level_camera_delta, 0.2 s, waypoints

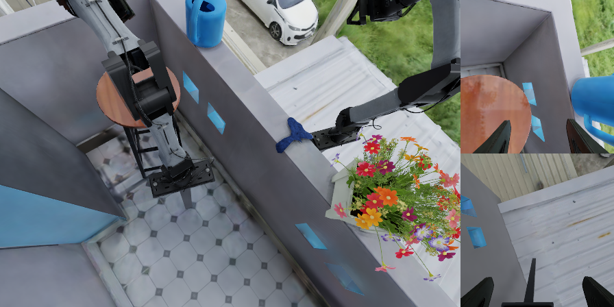R 493 475 651, -13 89 44, 95 0 30, 92. L -235 532 594, 21 73 65, 78 -53 34, 60. Camera 777, 13 93 34, 99 -14 0

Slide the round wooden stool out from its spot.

R500500500 L478546485489487482501
